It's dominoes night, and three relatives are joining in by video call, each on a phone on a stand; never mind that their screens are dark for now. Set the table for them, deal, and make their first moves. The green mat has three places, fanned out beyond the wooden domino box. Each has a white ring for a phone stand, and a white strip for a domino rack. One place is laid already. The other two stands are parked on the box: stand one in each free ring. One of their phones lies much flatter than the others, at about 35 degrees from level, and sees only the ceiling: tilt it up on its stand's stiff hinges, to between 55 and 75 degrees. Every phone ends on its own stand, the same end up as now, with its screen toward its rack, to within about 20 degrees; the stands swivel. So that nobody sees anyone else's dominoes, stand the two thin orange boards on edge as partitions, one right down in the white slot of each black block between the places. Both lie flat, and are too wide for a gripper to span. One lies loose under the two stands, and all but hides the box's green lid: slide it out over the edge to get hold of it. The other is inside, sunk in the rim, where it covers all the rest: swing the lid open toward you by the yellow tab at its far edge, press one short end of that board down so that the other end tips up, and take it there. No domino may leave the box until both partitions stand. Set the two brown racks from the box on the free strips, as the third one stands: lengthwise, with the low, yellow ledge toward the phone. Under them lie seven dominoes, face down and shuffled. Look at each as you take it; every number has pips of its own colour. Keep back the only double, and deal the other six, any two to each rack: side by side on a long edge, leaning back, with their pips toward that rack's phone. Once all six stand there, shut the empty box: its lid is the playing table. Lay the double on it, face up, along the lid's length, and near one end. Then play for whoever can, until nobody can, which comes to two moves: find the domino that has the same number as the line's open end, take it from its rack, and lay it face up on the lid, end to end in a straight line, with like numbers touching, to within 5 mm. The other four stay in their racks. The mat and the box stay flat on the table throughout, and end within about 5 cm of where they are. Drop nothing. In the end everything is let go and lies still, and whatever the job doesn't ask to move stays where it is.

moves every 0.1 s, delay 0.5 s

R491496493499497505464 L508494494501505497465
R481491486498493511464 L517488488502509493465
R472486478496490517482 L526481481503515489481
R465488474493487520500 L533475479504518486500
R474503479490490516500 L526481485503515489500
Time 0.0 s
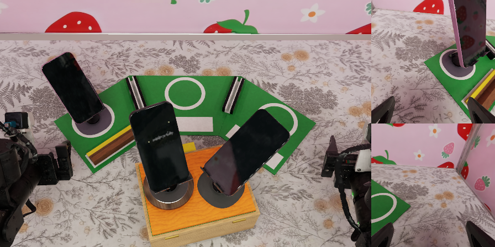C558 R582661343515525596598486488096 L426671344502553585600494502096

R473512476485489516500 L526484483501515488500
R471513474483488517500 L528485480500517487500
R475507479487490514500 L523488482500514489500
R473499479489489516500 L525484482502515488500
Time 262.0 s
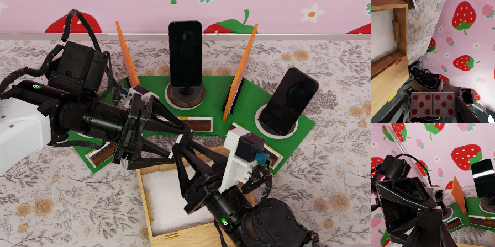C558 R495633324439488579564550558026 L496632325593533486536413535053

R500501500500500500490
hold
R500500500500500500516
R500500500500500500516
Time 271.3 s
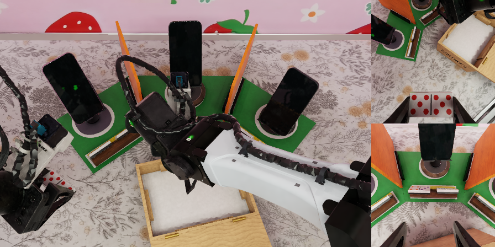C558 R493662352497570571600501504062 L449636307536582544577500436053

R487509526507501503500
R491511521506501502500
R492509518505501502500
R492507517505501503500
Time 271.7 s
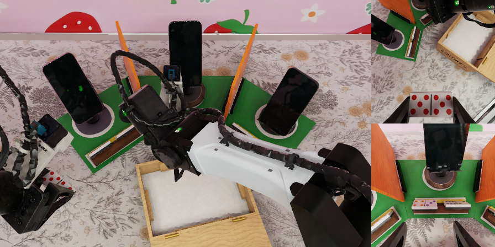C558 R489666361497566575600503501062 L449636307536582544577500436053

R492507516505501503500
R493507515505501502500
R494508515505501502500
R494507514504501502500
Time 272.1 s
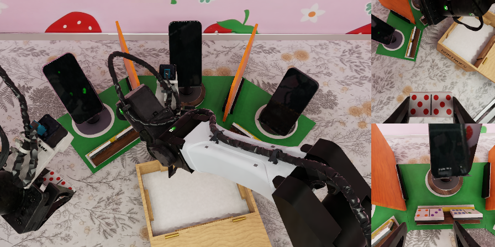C558 R488670364498565576600503500062 L449636307536582544577500436053

R494505513504500502500
R495503512504500502500
R495501512504500502500
R496502511503501502500
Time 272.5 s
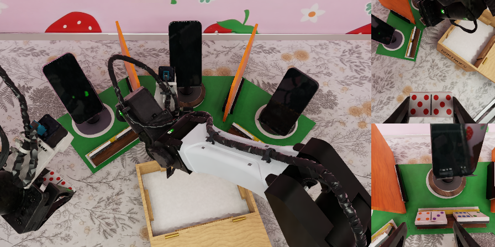C558 R487673365498564577600503500062 L449636307536582544577500436053

R496503510503501502500
R496503510503501502500
R497503509
R498500506
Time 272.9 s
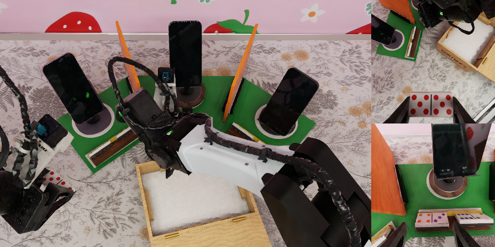C558 R487673366498563577600504500062 L449636307536582544577500436053

R498498504
R498497502
R499498500
hold
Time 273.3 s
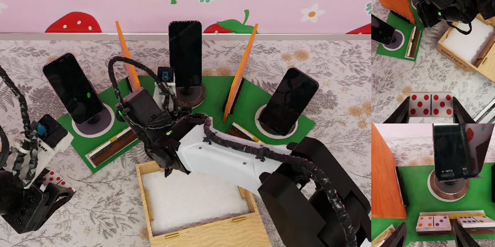C558 R487674368498562578600505499062 L449636307536582544577500436053

R500502498
R500502498
R500502498
R500502499
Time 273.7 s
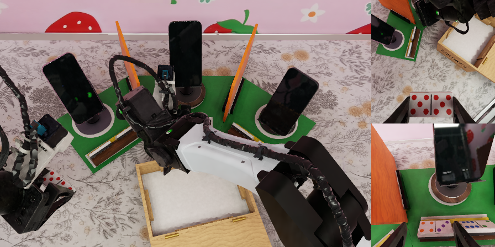C558 R486673369497561579600506499062 L449636307536582544577500436053

R501502499
hold
R501502499
hold
R501502499
R501502499
hold
R501502499
hold
R502508498498499498500
R503513498498498497500
R504517497497498497500
R504516497497498497500
R502514499498499499500
R501511500498499500500
R501512500
R501513499498499500500
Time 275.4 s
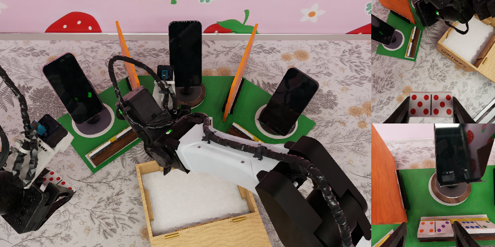C558 R487675368498562579600504500062 L449636307536582544577500436053

R501514499498499499500
R500511500
R500508500
R499504500
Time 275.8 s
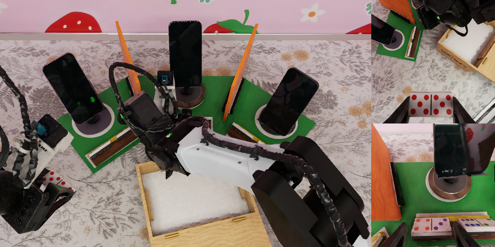C558 R487678368499563578600501500062 L449636307536582544577500436053

R499502501
R499502501
R499501501
R499501500
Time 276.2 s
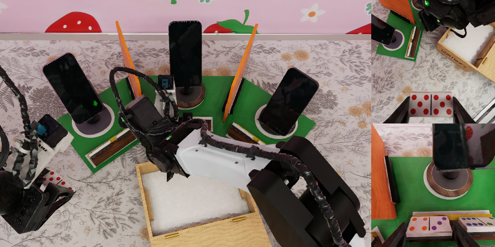C558 R488681367500564577600499501062 L449636307536582544577500436053

R499502500
R499502499
hold
R499501500499500501483
R499500500499500501483
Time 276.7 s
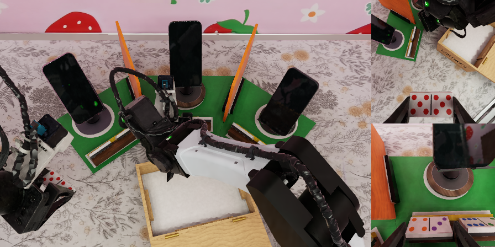C558 R488681368500564577600500501062 L449636307536582544577500436053

R500500500499500500491
R500500500500500500492
R499500500500500500492
R499500500500500500492
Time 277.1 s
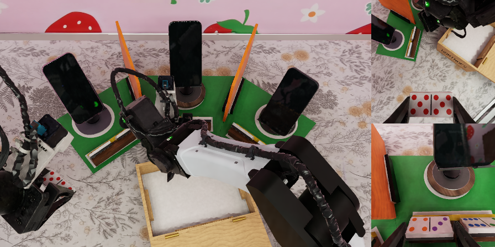C558 R488682368499564577600501501054 L449636307536582544577500436053

R498487501501500502490
R497475502503500504490
R496463503505500505490
R495452504506500507490
R499452504500499507490
R503453504494499507490
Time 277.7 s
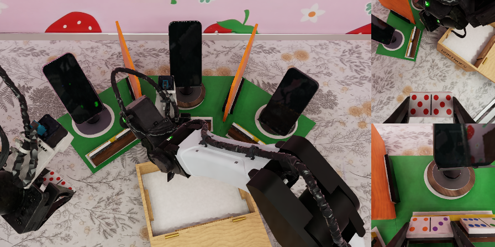C558 R488682368499564577600501501053 L449636307536582544577500436053

R502462503486500506490
R499472499481500504490
R497485495483500502490
R500506490484499499490
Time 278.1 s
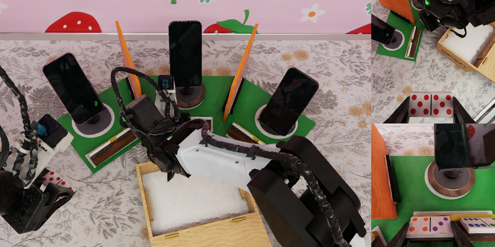C558 R488679368497566575600502502053 L449636307536582544577500436053

R506526486485500495490
R506527487487500494490
R503515493491501496490
R500504498494501499490
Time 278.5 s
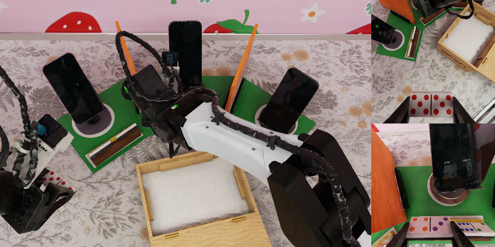C558 R486667372492573568599510501053 L449636307536582544577500436053

R500497501496501500490
R502496500
R502497499
R502497499
